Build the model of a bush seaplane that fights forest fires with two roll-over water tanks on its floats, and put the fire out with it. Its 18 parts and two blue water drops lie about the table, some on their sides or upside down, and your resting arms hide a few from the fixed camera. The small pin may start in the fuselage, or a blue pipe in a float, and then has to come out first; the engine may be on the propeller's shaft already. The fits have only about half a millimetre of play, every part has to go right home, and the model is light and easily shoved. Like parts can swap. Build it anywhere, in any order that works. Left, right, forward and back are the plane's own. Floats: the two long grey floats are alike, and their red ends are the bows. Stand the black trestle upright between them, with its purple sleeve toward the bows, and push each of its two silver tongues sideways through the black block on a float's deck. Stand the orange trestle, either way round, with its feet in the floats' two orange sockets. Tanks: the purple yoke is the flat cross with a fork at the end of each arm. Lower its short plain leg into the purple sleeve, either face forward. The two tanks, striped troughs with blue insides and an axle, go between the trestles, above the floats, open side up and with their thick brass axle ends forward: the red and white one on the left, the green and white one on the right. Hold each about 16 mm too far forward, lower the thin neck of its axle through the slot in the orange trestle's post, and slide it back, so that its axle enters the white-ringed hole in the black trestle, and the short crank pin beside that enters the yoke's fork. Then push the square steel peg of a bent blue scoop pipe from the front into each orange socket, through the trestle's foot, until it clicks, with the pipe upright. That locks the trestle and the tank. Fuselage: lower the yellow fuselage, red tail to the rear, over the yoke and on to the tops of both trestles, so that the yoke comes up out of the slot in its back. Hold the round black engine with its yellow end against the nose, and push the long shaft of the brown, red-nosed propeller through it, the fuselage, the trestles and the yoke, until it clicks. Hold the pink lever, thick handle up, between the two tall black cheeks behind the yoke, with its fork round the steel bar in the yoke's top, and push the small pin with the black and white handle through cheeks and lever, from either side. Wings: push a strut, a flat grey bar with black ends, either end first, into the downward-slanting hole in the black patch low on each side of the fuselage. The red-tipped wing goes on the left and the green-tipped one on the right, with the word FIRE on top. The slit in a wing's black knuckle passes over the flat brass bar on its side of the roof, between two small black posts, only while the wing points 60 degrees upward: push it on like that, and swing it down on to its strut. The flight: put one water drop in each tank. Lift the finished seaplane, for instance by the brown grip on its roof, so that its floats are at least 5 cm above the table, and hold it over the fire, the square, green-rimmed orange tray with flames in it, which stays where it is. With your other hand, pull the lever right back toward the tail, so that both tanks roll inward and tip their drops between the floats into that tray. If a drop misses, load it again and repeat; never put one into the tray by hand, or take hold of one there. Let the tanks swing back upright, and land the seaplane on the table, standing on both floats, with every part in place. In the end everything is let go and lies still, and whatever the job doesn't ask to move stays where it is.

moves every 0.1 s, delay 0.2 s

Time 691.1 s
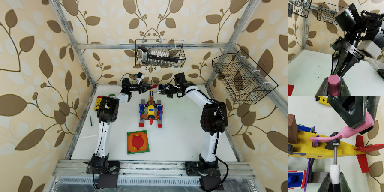C550 R527670403426559532507459591013 L514657406600493496495476403015

L500494499503500500490
L500494499503500500490
L500494499503500500490
L500494499503500500490
L500494499503500500490
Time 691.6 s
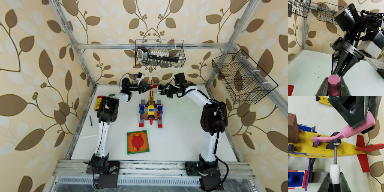C550 R527670402426559532506459591013 L514657406600494496495477403015

L500494499503500500490
L500494499503500500490
L500494499503500500490
L500494499503500500490
L500494499503500499490
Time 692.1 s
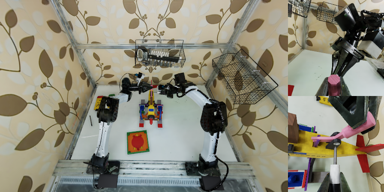C550 R527670402426559532506459591013 L514657406600494496495477403015

L500494499503500499490
L500494499503500499490
L500494499503500499490
L500494499503500499490
L500494499503500499490
L500493499503500499490
R500498500 L500493499503500499490
R499498500 L500493499
R499498500 L500493499
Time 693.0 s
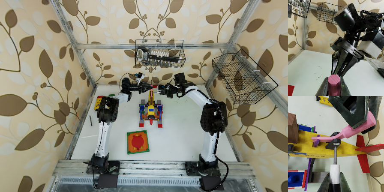C550 R527670402426559532506459591013 L514656406600494496495478403015

R499499500 L500492499
R499500499 L500492499
L499492499
L500492498
L500492498
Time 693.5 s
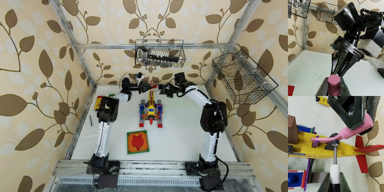C550 R527670403426559532506459591013 L514656406600494496495479402015

L500492499
L500492499
L499492499
L500492499
L500492499
L499492499
L500492499
L500492499
L500492499
L500492499
L500492499
L500492499
L499493499
L499493499
L499494498
L499495499
L499496499
L499496499
L499497499
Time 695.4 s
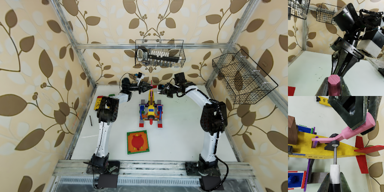C550 R527670403426559532506459591013 L514656406600493496494480402015

L499497499
L499497499
L499497499
L499497499
L499497499
L499497499
L499497499
L499498499
L499498499
L499498499
L499498499
L499498499
L499498499
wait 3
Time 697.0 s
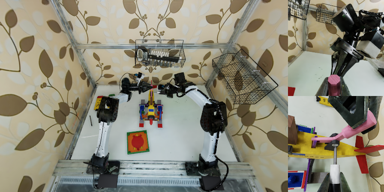C550 R527670402426559532506459591013 L514656406600493496494480402015

hold
hold
hold
hold
hold
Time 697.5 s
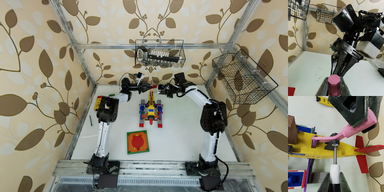C550 R527670402426559532506459591013 L514655406600493496494480402015

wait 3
R501499501
hold
hold
R500499502500501500490
R499499502
R498499502
R498499502
R497499502
R497499503501500500490
R497498503
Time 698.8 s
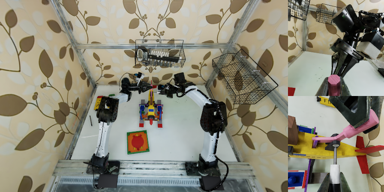C550 R527670402426559531506459591013 L514655406600493496495480402015

R497499504
R497499504
R497499505
R496498505
R497498505
R497499505
R497498505
R497499505
R497499505
R497499505
R497499505
R497498505
R497498505
R498498504
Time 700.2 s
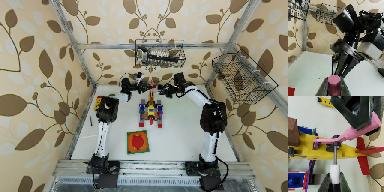C550 R526670402426559531505459591013 L514655406600493496495480402015

R499498503
R499498503
R499498503
R499498503
R499498503
R499498503
R500498503
R500499503
R501499502
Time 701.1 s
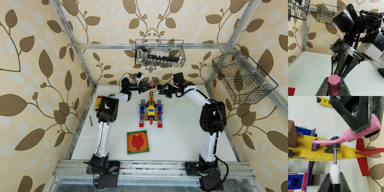C550 R525670402426559531505459591013 L514655406600493496495480402015

R501499502
R501499502
R501499502
R501499502
R501499502
R501499502
R501499502
R501499502
R501499502
R500499502
R499499501
R498499501
R497499501 L501501500
R497499501
R497498501
R497498501
R496499501500499500490
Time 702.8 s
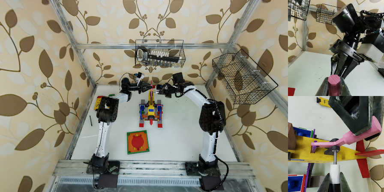C550 R524670403426559531505459591013 L513655406600493496495480402015

R495499501
R495499501
R495499500
R495499499
R495499499
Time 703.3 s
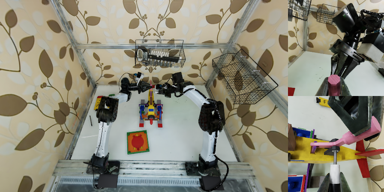C550 R523670403426559531505459591013 L513655406600493496495480402015

R495499499
R495499499
R495499499
R495499499
R495499499
R496499499
R496499499
R497499499
R497499499
R497499499
R497499499
R497499498
R497499499
hold
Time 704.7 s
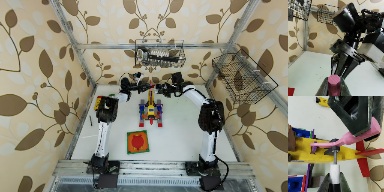C550 R523670403426560531505459591013 L513655406600493497495480402015

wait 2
R500500499
hold
R499500500500498501490
R498500500
R497500501
R496500501501497501490
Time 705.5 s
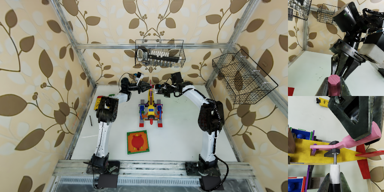C550 R522670403426560531505459591013 L513655406600493497495480402015

R495499501
R494499500
R493499500 L501500498
R491499500 L501500498
R490499500 L501500498
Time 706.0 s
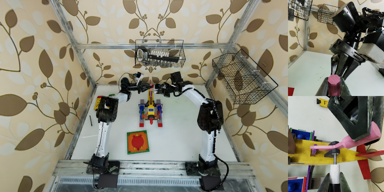C550 R522670404426560530504460592013 L512655407600493497496480402015

R489499500 L502500498
R489499499 L502500498
R492499499
R497499501
R497499501 L498500501
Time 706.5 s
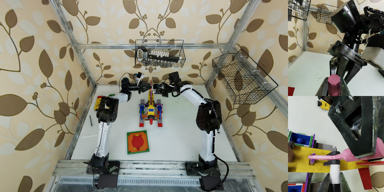C550 R518670403425559529503459591013 L513655406600493496495480402015

R498500501 L498500501
R498499500 L498500501
R498499500
R498499500
R498499500
R498499500
R498499500
R498499500
R498499500
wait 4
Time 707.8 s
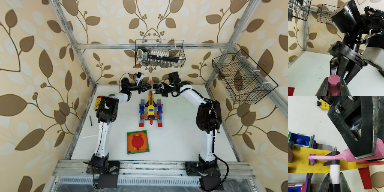C550 R518670404425559529503459591013 L513655406600493497495480402015

R499500500500500500514 L500500500500501500514
R499500500500500500509 L500500499500501500509
R503499499500500500507 L496500500500501500507
R514500498497501499500 L490504501
R527497497496502498500 L479507502
R534493493495502498500 L472508502
R543486488495502498500 L460512504498499502500
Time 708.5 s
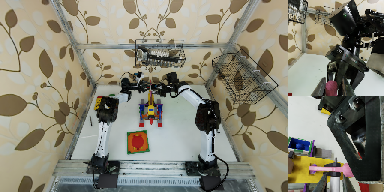C550 R514668403423557529501456590022 L514653405600492495493482402024

R548477483495502498500 L452517504497498503500
R550467479496502498504 L452523502495495504500
R549463476495503498500 L455527501492491505500
R539471479495502498500 L468520499493493504500
R536479483491506497500 L468511494495489505500
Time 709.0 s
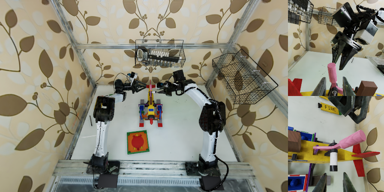C550 R525663402424558529503458591024 L500656406600493498497482402024

R535486486487510497500 L464510492495484507500
R536497488483515496500 L455517489492479509500
R536505491480519496500 L450520492492476509500
R533507492483518496500 L460523496493480508500
R533509492482520495500 L461528495491480508500
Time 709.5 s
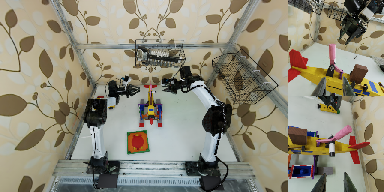C550 R533657400426560530509465593025 L488659402599500513513475404024

R534512492481521495500 L460530492490480508500
R533511491483519495500 L463525491491482507500
R535513491482520495500 L459521490492481508504
R537515489481521495500 L458522489492480508500
R534514488483519495500 L464523487492483507500
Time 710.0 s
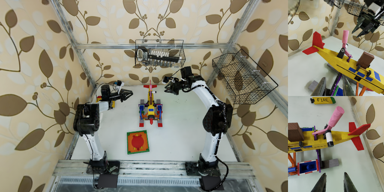C550 R537660401432566533525479595025 L475665399593510536538470412024

R536515488482520495500 L461524487491482508500
R536515487481522495500 L459526486491481508500
R534511487484519495500 L463524486491484507500
R536513486483521495500 L460525485491482508500
R537514486482522495500 L459526484490481508500
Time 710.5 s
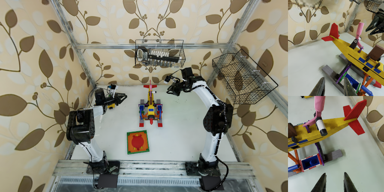C550 R542665401440572534542493590025 L462669396581520555558468425027

R535512486484520495500 L464525483491484507500
R537512485484521494500 L461525482491483507500
R538514484482522494500 L459527481490481508500
R536512483484520494500 L464526482490484507500
R537512483484521495500 L462526481490483507500
